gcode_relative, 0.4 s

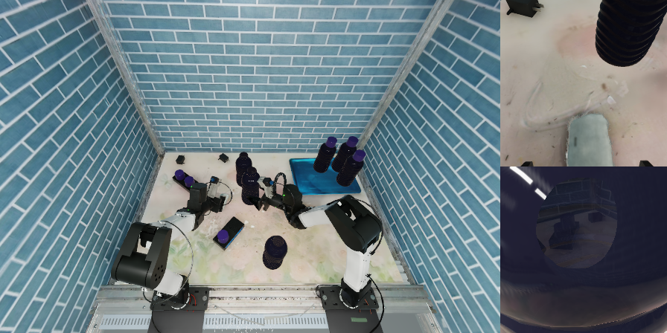R 382 40 131, 51 85 -14, 86 -52 -1, 73. L 386 201 83, 74 -31 -60, -38 -92 0, 67. Camera -115 70 882, 65 -2 -76, -1 -100 2

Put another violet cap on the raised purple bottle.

T1 G91 G1 X0.8 Y0.4 Z1.4 A0.2 B-0.1 C0.0 S33.1
T2 G91 G1 X-55.2 Y-2.7 Z10.3 A1.0 B2.1 C-2.2 S67.6
